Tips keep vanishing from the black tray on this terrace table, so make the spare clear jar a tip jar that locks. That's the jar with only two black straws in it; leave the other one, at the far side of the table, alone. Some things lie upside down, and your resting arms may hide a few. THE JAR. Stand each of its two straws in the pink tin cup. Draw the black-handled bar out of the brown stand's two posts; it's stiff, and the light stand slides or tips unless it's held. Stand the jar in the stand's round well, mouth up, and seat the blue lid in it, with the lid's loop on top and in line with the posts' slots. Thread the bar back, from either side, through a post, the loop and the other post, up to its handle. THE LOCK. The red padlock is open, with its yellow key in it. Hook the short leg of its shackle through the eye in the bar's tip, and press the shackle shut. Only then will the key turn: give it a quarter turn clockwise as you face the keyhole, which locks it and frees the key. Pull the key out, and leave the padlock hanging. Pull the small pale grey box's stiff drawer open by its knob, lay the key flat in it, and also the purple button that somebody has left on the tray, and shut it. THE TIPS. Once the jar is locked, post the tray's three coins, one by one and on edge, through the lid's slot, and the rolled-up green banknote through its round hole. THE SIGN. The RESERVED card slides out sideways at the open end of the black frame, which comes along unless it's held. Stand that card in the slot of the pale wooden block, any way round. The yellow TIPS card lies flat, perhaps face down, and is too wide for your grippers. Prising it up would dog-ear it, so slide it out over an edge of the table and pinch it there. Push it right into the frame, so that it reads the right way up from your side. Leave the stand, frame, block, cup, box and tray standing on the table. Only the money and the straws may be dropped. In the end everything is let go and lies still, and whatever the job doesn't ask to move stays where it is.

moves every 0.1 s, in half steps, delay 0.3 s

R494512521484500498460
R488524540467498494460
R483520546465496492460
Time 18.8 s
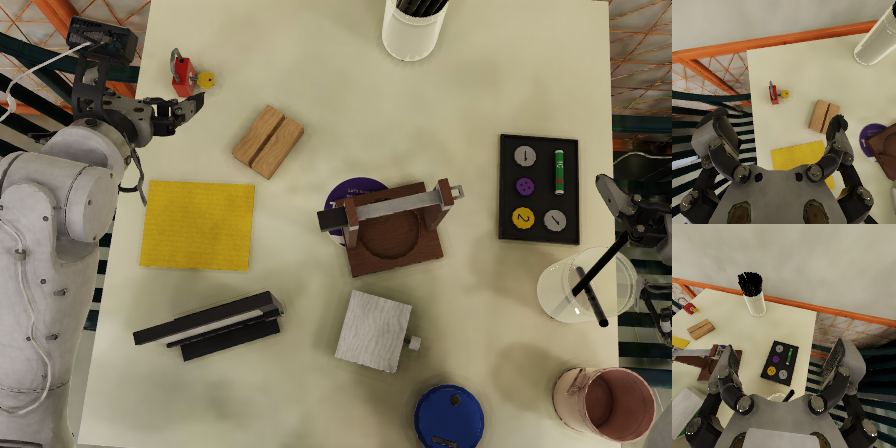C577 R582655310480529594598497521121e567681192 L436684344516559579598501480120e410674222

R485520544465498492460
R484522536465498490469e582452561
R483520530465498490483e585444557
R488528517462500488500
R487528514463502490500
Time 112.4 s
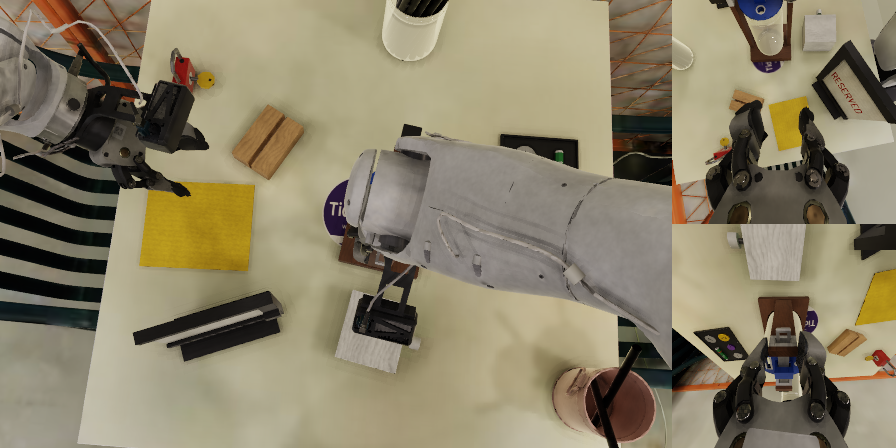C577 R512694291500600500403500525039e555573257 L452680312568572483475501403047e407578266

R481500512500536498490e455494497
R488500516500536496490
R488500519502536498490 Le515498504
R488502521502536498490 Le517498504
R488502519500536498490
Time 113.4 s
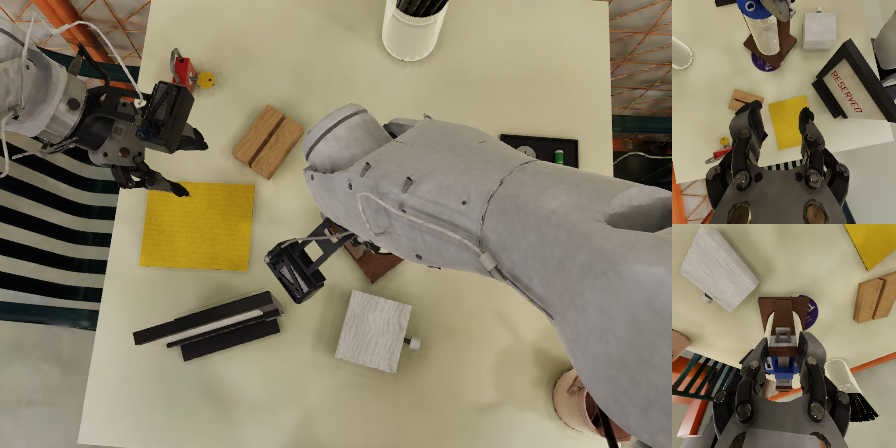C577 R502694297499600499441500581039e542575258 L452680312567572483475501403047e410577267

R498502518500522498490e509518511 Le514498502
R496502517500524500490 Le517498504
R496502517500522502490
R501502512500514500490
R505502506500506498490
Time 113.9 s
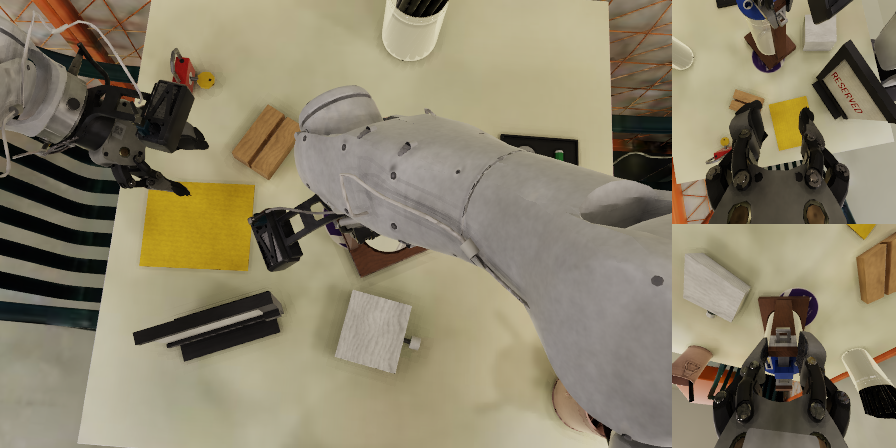C577 R501694301500600499460501592039e540578259 L452680312568572484476501403047e411577267

R504504502e511508505
R504502502e513508505
hold
hold
hold
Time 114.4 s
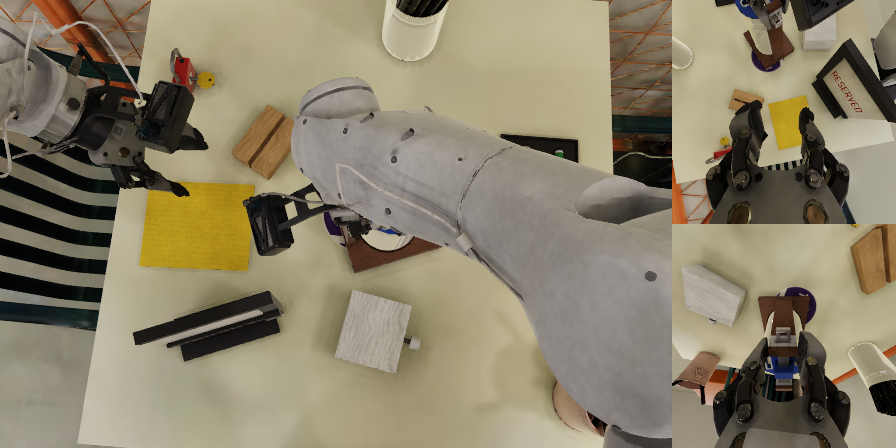C577 R500694303501600499470501595039e540579260 L452680312567572483475501403047e412577267

hold
R500502500500500500518
R500502500500500500518
R500500500500500500516
R502500500
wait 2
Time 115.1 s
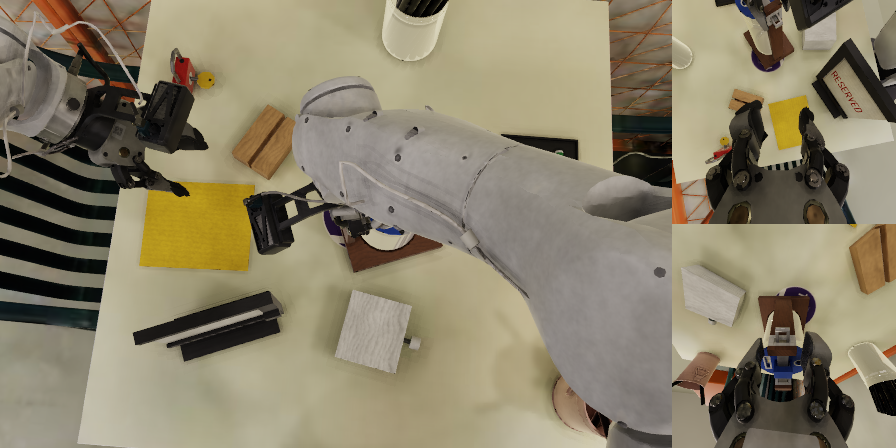C577 R500694303500600499470501595054e541579260 L452680312567572483475501403047e412577267

hold
R500472500
R500442500
R524446517508506497500 L520500478498502502540
R550468530515510492500e537480492 L539500455498502504540
R564482533515512490500e540488495 L552498442498504504540
R534490516507506495500 L534498462498504502540
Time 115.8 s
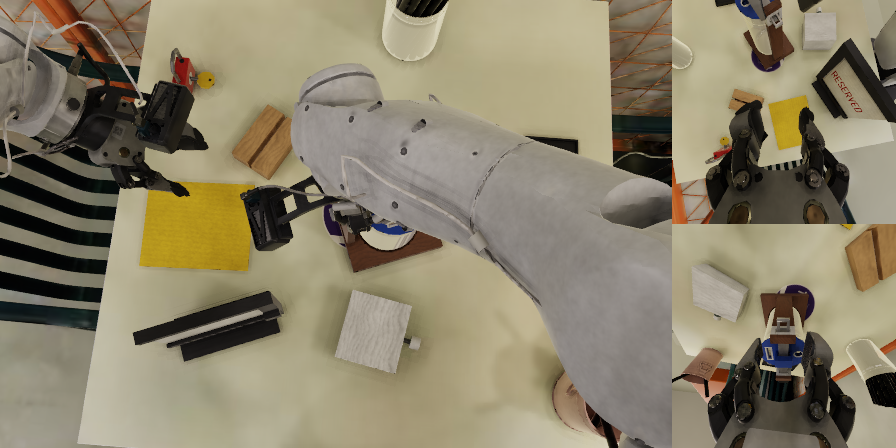C577 R500689303500600499470501595056e542577259 L452680312567572483475501403047e412577267

R542492511507504493481 L532498462498502502531
R560492513511506491481 L539500453499502506517
R576488517513508490488 L549498440499504506505
R552492510507506493500e532492494 L534498460
R551494502507504493500e536494494 L531502458498502502500e505484489
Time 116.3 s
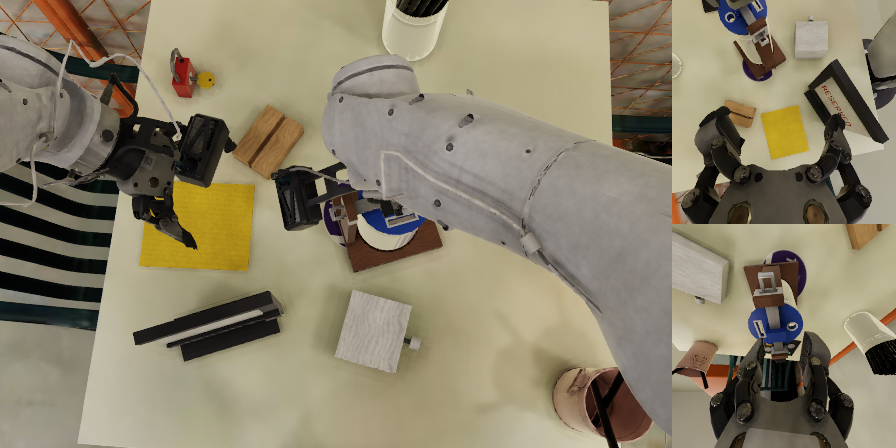C577 R513684310507599510477492597045e549572257 L462680301564575482474499403117e417570264

R560498497511502493500 L541504453500502504500e511482489
R574496494511504491500 L552502442498504504500
R552498494507504493500 L536500460
R551502492507502493500 L534506460501502506500
R563506491511500491500 L541510455501502508500
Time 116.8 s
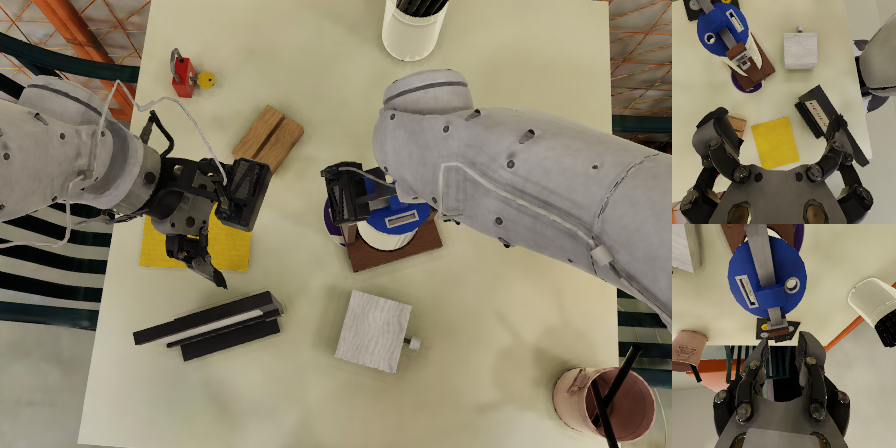C577 R527682312514597519480484597038e556569254 L470680292561577482473499404119e421564261

R577510487513500490500e547496487 L550512442499504508500
R551508488507500495500e539502491 L534508462e513494494
R547518485506502495500 L532518464501504506500e516502500
R557524485511500493500 L540530465503502508500
R570532478511500491500 L549540452501504512500
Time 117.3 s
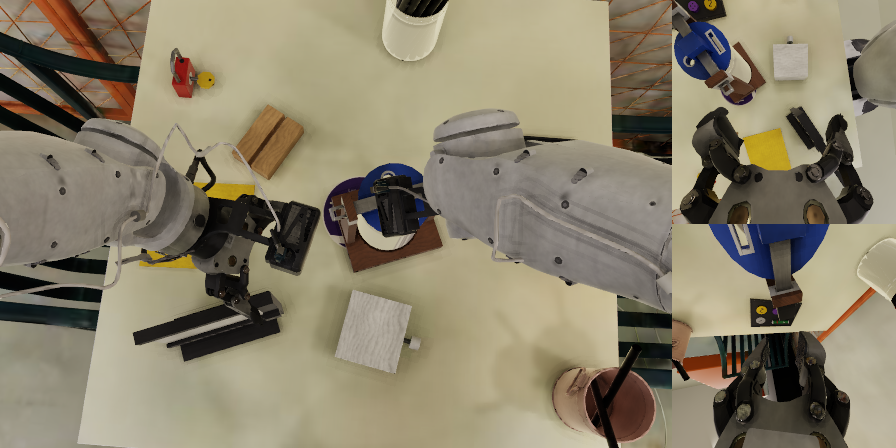C577 R543683311521593529480475595038e564567251 L481682280556581482472497404120e431561259

R546522483505500493500 L532528466501502508500
R540530481506500495500e525516503 L529532472501502508500
R546540479509498495500e529524509 L533546476504500514500
R556554465507498493500 L543554469504502516500
R537536476504498496500 L530536478501502510500e512528517
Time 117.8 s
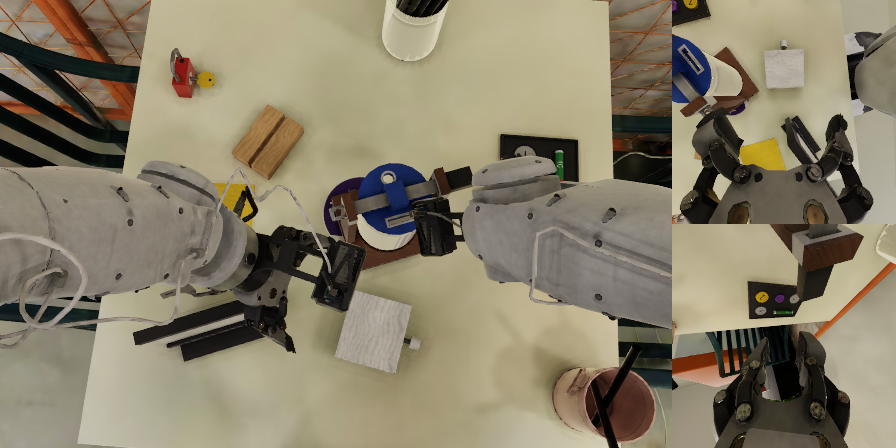C577 R556688309526589538478467592038e569568250 L490689274550585484472498404120e439562259

R535540472504498496500 L526540483501502510500e501534524
R537546472511496495500 L533552486503500512500
R545560457509498493500 L538560478504500514500
R530542466 L524540483503500510500e508540519
R522542461504496498500e516534512 L522542485503502512500e497546525
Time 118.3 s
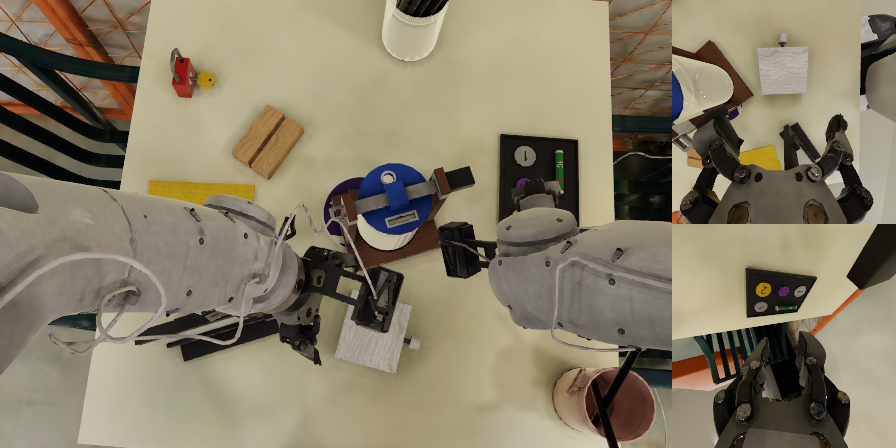C577 R566697305528583547474459587038e574574252 L497701270540591488473499404120e446569262

R517546458510492499500e516546516 L531554488504498514500
R523562435508494499500 L538564482504498516500
R515542454 L524542485503500510500e504554518
R500534448502496502500 L511516491e471536524
R486530445509492505500 L506500495
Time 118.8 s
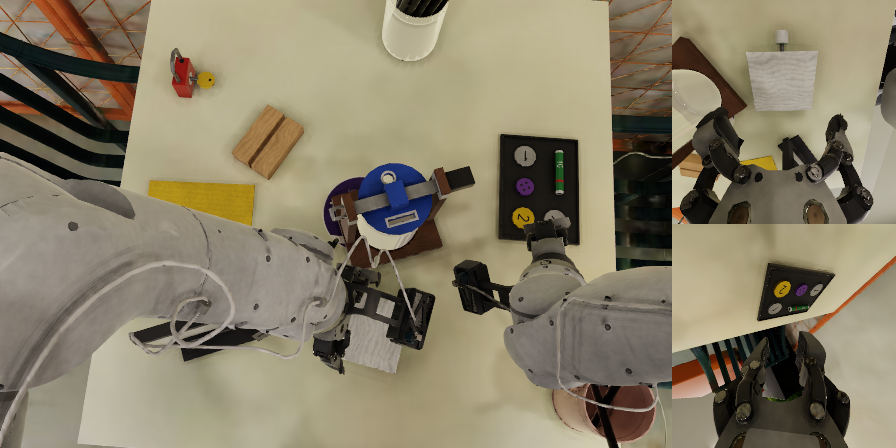C577 R572708297528578557469451582038e576583257 L504714268528596493474500403120e452580266

R483540423507490505500 L504498496
R490528447502494502500 Le477514513
R482522448499494506500e514538502 Le471518513
R468514447505492511500e522546499 L503500494
R461520428504494514500 L503500494
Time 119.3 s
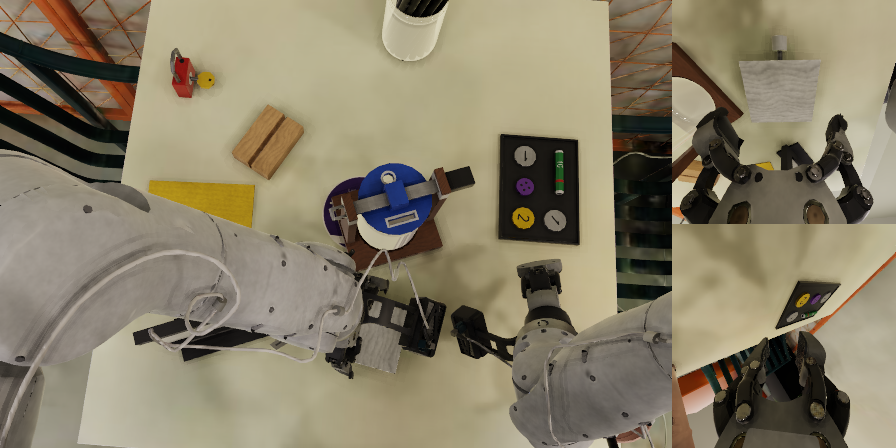C577 R571715286522573564467444576038e574594262 L506717266525597494474500403120e452587268

R474516449501496510500
R468510453499496512500e527536493 Le483512508
R456504453502498520500e543540485 Le479514510
R449506441501500524500 L502500496
R442508450499500530500
